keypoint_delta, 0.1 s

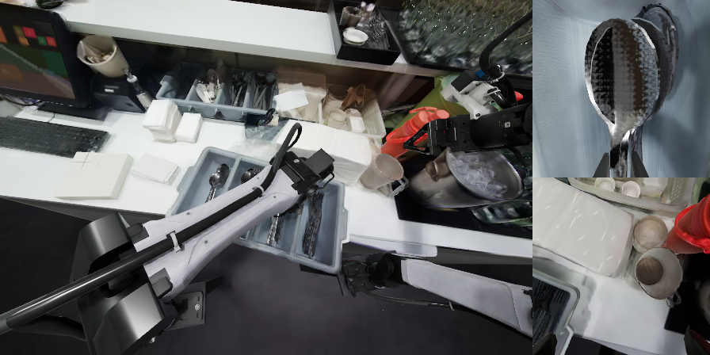R 389 269 242, -5 89 45, 99 -1 12, 92. L 79 476 164, 5 98 18, 96 0 -29, 14. Camera 569, 6 88 46, 100 -7 0

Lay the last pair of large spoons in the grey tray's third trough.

R500500500500500500500500500 L492496496490495521516495512
